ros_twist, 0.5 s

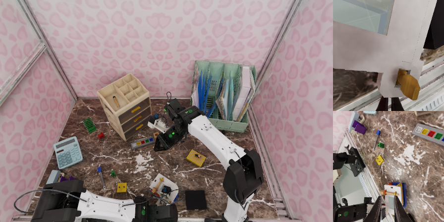R 267 -9 215, -15 61 -78, 67 -52 -53, 22. L 39 -47 27, 13 -36 -92, -33 -89 31, 7. Camera -103 -57 912, 63 2 -77, 1 -100 -1

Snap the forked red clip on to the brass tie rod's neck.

right_twist: {linear: {x: 0.000, y: 0.000, z: 0.000}, angular: {x: 0.00, y: 0.00, z: 0.00}}
right_gripper: {position: 0.022}
left_twist: {linear: {x: -0.011, y: 0.022, z: 0.054}, angular: {x: 0.00, y: 0.00, z: 0.00}}
left_gripper: {position: 0.021}
